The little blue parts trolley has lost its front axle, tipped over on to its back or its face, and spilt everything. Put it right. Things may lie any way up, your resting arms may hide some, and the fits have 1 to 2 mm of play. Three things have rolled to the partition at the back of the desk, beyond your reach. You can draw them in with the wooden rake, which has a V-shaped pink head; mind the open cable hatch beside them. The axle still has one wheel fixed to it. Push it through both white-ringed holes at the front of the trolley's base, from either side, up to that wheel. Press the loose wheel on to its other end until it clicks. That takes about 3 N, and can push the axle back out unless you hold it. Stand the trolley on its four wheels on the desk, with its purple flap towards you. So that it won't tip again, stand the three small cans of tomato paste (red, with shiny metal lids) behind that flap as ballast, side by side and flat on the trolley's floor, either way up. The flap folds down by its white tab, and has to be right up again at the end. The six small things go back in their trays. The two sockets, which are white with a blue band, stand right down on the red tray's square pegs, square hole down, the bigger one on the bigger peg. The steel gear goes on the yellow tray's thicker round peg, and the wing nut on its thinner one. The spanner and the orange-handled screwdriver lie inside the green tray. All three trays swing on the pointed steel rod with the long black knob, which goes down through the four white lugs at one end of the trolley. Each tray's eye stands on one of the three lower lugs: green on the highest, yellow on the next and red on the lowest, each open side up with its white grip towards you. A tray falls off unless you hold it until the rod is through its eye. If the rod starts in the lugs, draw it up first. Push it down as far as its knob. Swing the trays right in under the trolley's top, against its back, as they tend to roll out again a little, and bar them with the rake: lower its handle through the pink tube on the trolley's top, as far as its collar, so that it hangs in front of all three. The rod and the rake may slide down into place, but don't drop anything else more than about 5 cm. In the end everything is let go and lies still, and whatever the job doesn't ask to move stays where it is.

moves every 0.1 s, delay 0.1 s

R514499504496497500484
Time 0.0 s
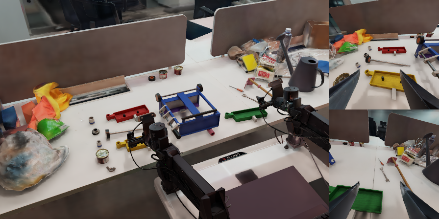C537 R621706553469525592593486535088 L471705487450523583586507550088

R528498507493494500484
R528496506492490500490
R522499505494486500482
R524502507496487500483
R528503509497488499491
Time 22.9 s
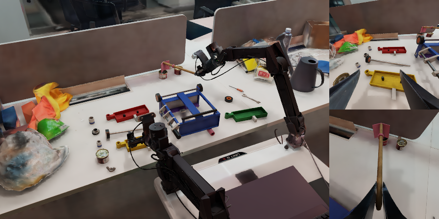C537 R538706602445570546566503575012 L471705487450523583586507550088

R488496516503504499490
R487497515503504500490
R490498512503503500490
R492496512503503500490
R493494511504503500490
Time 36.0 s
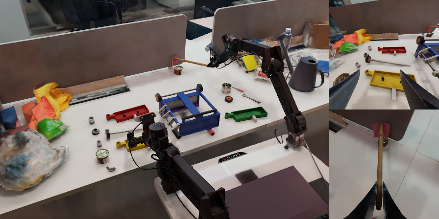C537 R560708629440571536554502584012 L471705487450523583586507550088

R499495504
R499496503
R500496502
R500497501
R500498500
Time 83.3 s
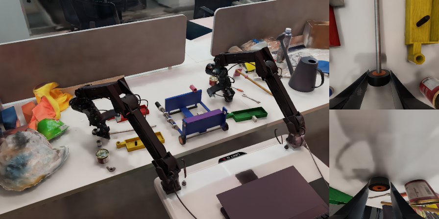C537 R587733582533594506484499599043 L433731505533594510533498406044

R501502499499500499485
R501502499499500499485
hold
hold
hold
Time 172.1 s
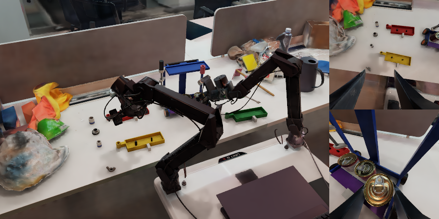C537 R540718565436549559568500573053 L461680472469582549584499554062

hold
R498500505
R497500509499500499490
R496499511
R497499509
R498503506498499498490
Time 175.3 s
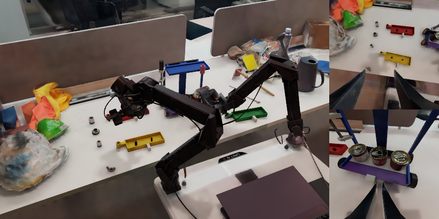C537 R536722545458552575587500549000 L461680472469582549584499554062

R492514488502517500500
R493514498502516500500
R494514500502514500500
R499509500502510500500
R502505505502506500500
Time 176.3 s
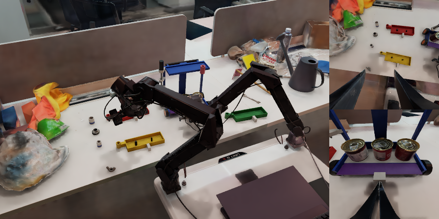C537 R530729545474550583596501530000 L461680472469582549584499554062

R499504508
R499502505
R500501503
hold
hold
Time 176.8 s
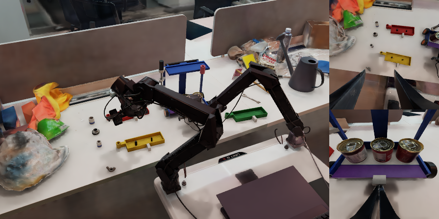C537 R529730546474550582595501530000 L461680472469582549584499554062

hold
hold
R502500501
R502500501
R502499501
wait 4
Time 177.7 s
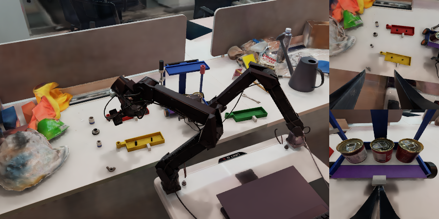C537 R529730547474550583596501529000 L461680472469582549584499554062

R501492500
R501484499
R500478501
R497475503
R496477508
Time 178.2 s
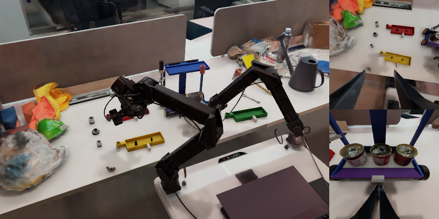C537 R530725547475549583596500529000 L461680472469582549584499554062

R496480512
R495484513
R494487513
R494491512
R494493510
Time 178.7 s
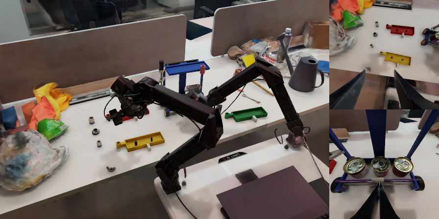C537 R529718553476548584596499528000 L461680472469582549584499554062

R495496505
R495498501
R498496493
R499494487
R501494485
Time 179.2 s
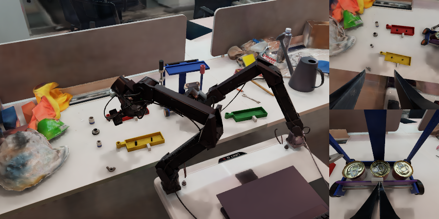C537 R528717553476549584596499529000 L461680472469582549584499554062

R501496489
R502497492
R502497492
R502496490
R502496490
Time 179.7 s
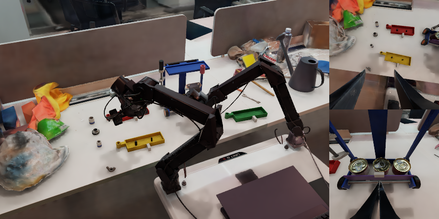C537 R529716549475549584596499529000 L461680472469582549584499554062

R502496491
R502496491
R501497494
R500498496
R500499498
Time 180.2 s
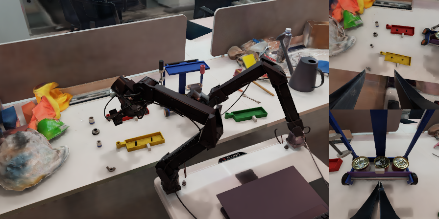C537 R530715547475549584596499529000 L461680472469582549584499554062

R500499498
R500499498
R500498498
R499499498
hold
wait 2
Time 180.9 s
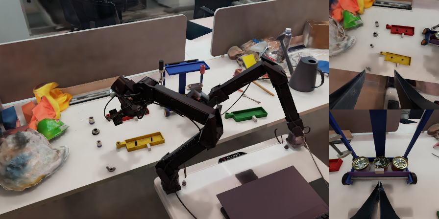C537 R530714547475549584596499529000 L461680472469582549584499554062

R510494492497498498514
R522488484494497496507
R529484480492496495500
R519492487494498496500
R523498498493497495505
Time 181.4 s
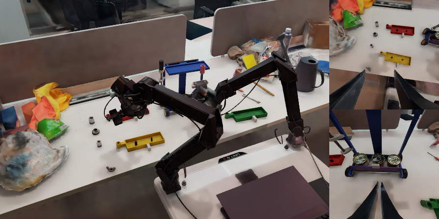C537 R538708541474556579595498533005 L461680472469582549584499554062

R531500504490496494505
R537496507489495493500
R525498506493496494500
R525503507493496494506
R529504510491495493506
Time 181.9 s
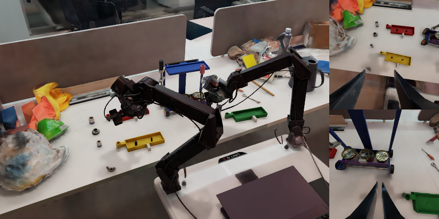C537 R551707542474568569592497538011 L461680472469582549584499554062

R535501516490495493500
R524501511493495494500
R523504509493494494505
R527505512491494494505
R534504518490495493500
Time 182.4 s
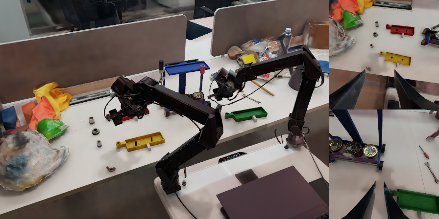C537 R565707549476578558590495543018 L461680472469582549584499554062

R523503512493495495500
R522505510493494495506
R526506514491494494506
R533505519490494493500
R522503512493495495500
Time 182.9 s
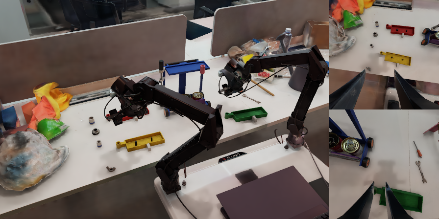C537 R579708558481587546588494548023 L461680472469582549584499554062

R520503512493494496505
R523504516491494496505
R531505521490494494500
R521506513493494495500
R520507512492494495505
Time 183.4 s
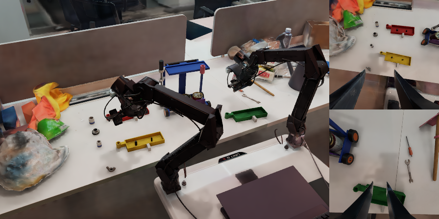C537 R591709565485592535585494553028 L461680472469582549584499554062

R523507516491494496505
R530507521490494495500
R521506513492494496500
R520508512491494496500
R523509515490494495500
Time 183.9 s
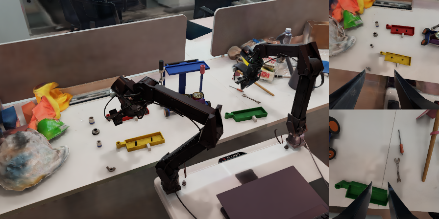C537 R601710573489597523580495560032 L461680472469582549584499554062

R527510519490495495500
R520508513491495496500
R515509509492495497500
R511511506492495497500
R510511506492496498500
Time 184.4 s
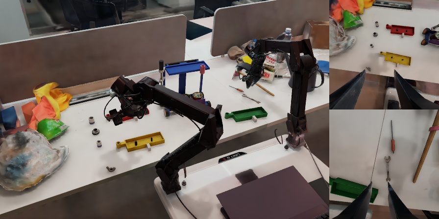C537 R611714580495599511577496564032 L461680472469582549584499554062

R509510505493497498500
R508508503495497499500
R506507502495497499500
R505506502496498499500
R505506502496498499500
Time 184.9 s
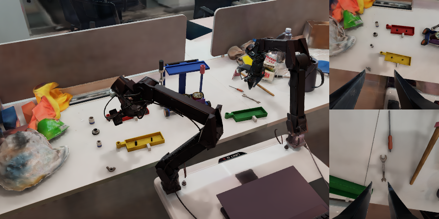C537 R615716583498600505575498567032 L461680472469582549584499554062

R506506502495498499500
R505506502496498499500
R503505500497499499500
R501503499
R501503499
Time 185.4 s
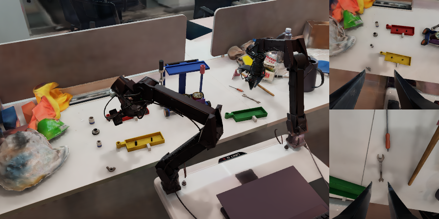C537 R617717584499600502574499568032 L461680472469582549584499554062

R501503498
R501503498
R501503498
R500503498
hold
hold
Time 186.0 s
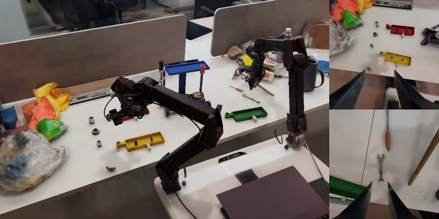C537 R617718584500600501573500568032 L461680472469582549584499554062

hold
R500514500
R500524500
R500521501
R499517503
R499515504
R499516503
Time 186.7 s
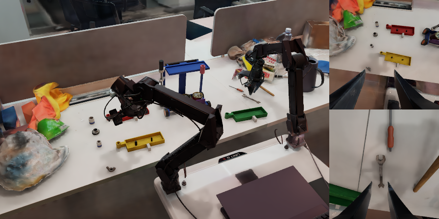C537 R617727583500600500573500568032 L461680472469582549584499554062

R499513502
R499509502
R499508502
R499508502
R500508502
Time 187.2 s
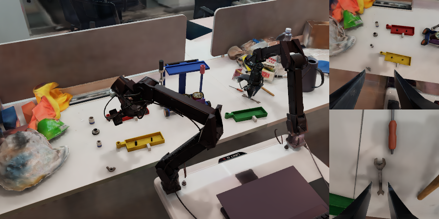C537 R617732583500600500573500568032 L461680472469582549584499554062

R500508501
R499506502
R499504501
R499501502
R499501501500500501468
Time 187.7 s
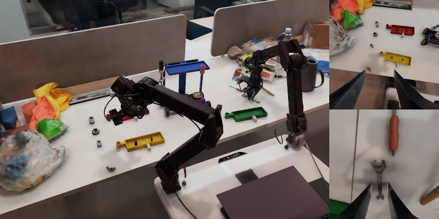C537 R617734584500600500573500568032 L461680472469582549584499554062

R499501501500500501468
R499500500500500501481
R499500500500500501491
R499500500500500501491
R499500500500500501491
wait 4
R499484497500496500491
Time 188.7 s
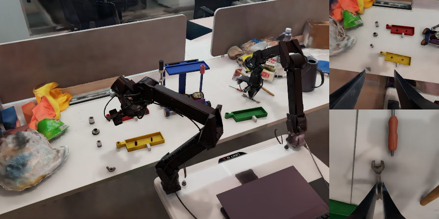C537 R617734584499600500573500568010 L461680472469582549584499554062

R498467495500493500491
R495460486501486499491
R493464479501480499491
R490475471500476498491
R491481470499477497491
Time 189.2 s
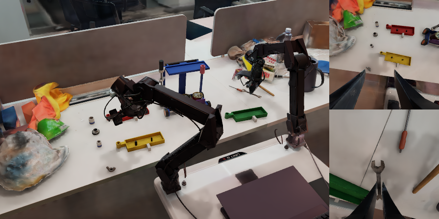C537 R614721577497600500556501583010 L461680472469582549584499554062

R490485471500477497491
R490487471501477498491
R491490470501477498491
R490492471501477498491
R490496471501477497491
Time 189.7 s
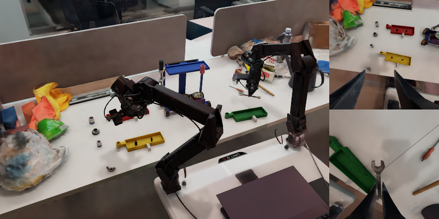C537 R607717563497600499523502597010 L461680472469582549584499554062

R490498472501477497491
R491502474501478498491
R493504479502480498491
R495503486502485498491
R497505492502489499491
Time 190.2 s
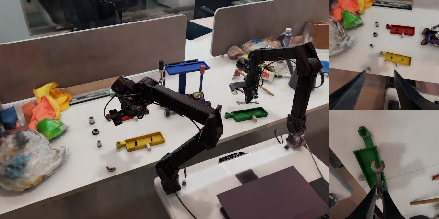C537 R602718551499600498490502600010 L461680472469582549584499554062

R499508496502492499491
R500508497502493498491
R499506498502494499491
R500505499502494499491
R501505499502495499491
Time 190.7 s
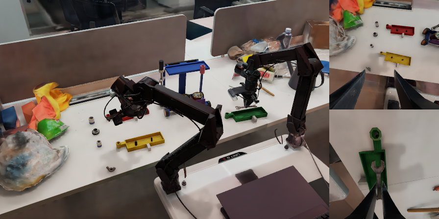C537 R601722548499600498480502598010 L461680472469582549584499554062

R500505499502495499491
R500504498502495498491
R500502500502497498491
R502500501
R503499502
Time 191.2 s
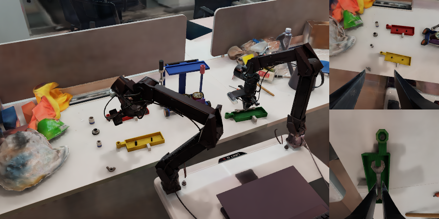C537 R600724547499600498474501597010 L461680472469582549584499554062

R503499502
R503499502
R503499502
R502499502
hold
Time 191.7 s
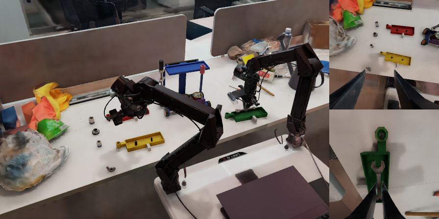C537 R601725547500600499474501597010 L461680472469582549584499554062

hold
hold
R499506500499500502491
R499512500499500504491
R498511500499500504491
R498511501499500503491
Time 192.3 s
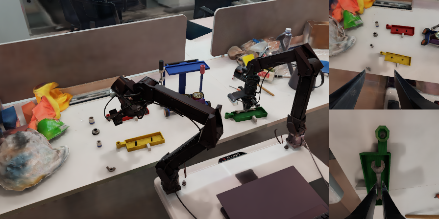C537 R601727547498600499474500597010 L461680472469582549584499554062

R498511501
R499512499
R498509499
R499509500
R499510500
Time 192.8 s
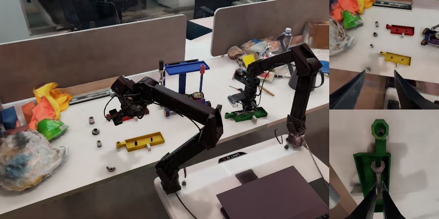C537 R601731548497600499474500597010 L461680472469582549584499554062

R499510499
R499507499
R499504500499500501514
R499503500
R499503499
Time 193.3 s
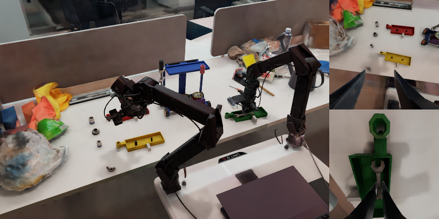C537 R601733547497600499474500596021 L461680472469582549584499554062

R499502499499500501492
R499502499500500501491
R499502499500500500494
hold
hold
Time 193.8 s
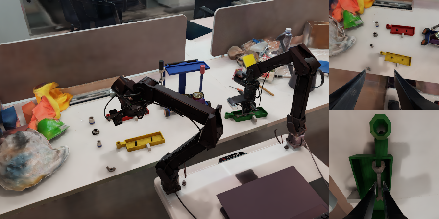C537 R601733547496600499473500596014 L461680472469582549584499554062

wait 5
R500487500
R500474500
R502462506500506500500
R504459512499512500500
R506465523499517500507
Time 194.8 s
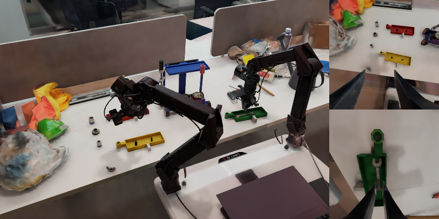C537 R600722550495600500479499598014 L461680472469582549584499554062

R508472530499520499507
R507482533498520499509
R507486532498519500505
R505491522499514500500
R504492523499514500505
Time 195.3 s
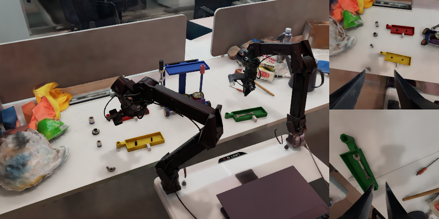C537 R603713566496600501508499600024 L461680472469582549584499554062

R504492529499516500505
R503494525499514500500
R505495525499515500505
R505495530499516500505
R504496525500513500500
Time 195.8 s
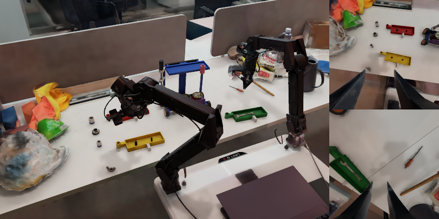C537 R603710580496600502529500596032 L461680472469582549584499554062

R505498525499515500505
R505498530499517500505
R503499524500514500500
R505502521499514500500
R505502522499514500500
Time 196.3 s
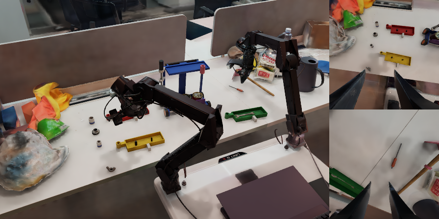C537 R605710593496600502550500587037 L461680472469582549584499554062

R504504523500514500500
R503502512499509500500
R502504508500507500500
R502506507500506500500
R502508509500507500500
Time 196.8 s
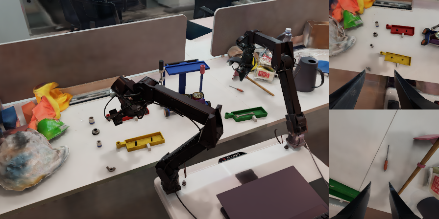C537 R605714599497600502561501579037 L461680472469582549584499554062

R501506509501506500500
R501504507501505500500
R501503507501505500500
R501503507501505500500
R502504507501505500500
